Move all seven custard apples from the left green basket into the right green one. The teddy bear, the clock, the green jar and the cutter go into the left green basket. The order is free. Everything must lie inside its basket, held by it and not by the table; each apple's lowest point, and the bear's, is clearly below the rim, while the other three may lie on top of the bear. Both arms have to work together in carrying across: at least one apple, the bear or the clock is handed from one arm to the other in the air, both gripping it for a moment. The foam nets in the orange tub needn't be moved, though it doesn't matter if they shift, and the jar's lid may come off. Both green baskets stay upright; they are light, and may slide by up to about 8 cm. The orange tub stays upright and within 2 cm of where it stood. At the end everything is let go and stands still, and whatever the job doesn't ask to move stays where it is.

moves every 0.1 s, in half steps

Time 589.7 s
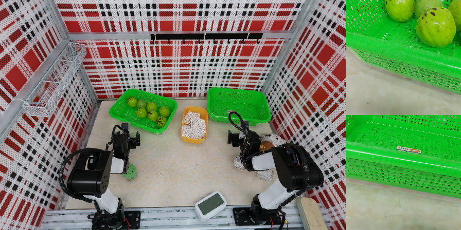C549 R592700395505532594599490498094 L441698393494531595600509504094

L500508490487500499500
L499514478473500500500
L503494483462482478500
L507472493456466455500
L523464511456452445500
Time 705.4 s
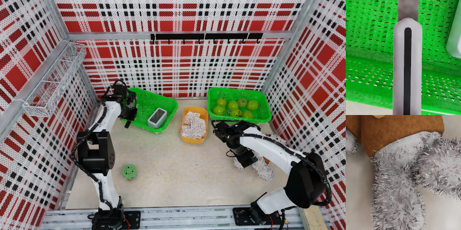C549 R587687351553583517533498406091 L446685412509588546596505472019

L571498658512550504490
L565526643511542502490
L558556623510534500490
L538578567498522501490
L522580531493514500490
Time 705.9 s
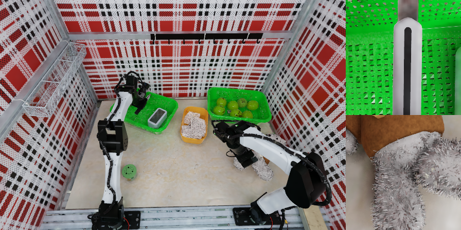C549 R587687351553583517533498406091 L457694438518586548587509452019

L510548507494508499490
L506512505
L505500507
L505500507
L503500505
L503500505
L503500505
L503500505
L503500505
L503502505
L503502505
L503500505
L503502505
L503502505
L503502505
L503502505
L503502505
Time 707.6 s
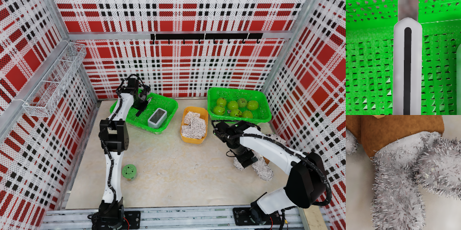C549 R587687351553583517533498406091 L458698438519587546586508450019

L502502503
L502502503
L502502503
L502502503
L502502503
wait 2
L502502503
L504518509
L503536515
L504564519498500501490
L506588518
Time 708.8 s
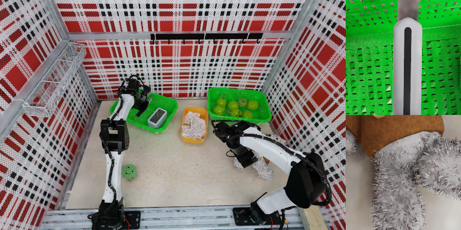C549 R587687351553583517533498406091 L458702441520586547586508450019

L506590508494500502490
L506582498491500501490
L504546499496500501516
L502520503498498501516
L501508504501498502514
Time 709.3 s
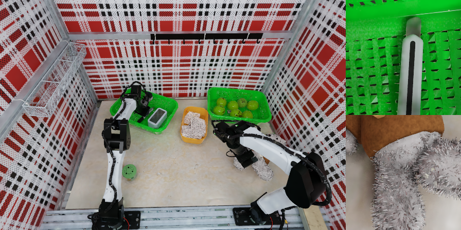C549 R587687351553583517533498406091 L459713441520588544586506449034

L501508502
L500508500
L500510497
L497494482492498503500
L494476467487498502500
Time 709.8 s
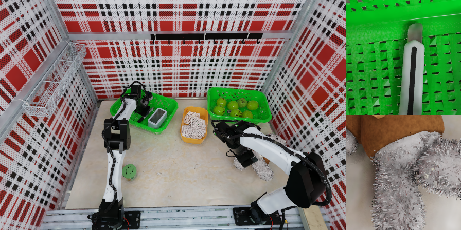C549 R587687351553583517533498406091 L459712441520587545586507449034

L488434449487494502500
L483386438488490501500
L477340426497484500500
L471310415504478499500
L471338383506474501510
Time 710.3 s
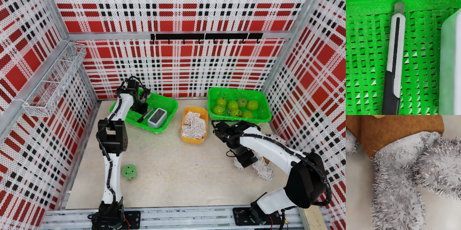C549 R587687351553583517533498406091 L458694429519589541588503452036

L467386357501472502510
L466448328490472503514
L467476330488472504509
L469484333491472504514
L470482334495472503510
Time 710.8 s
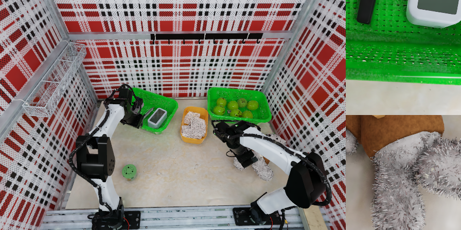C549 R587687351553583517533498406091 L454686394514593535593500464058

L471480332495472503514
L470482327493472505509
L471488322489472505514
L473496313482472506509
L473500310482474506514
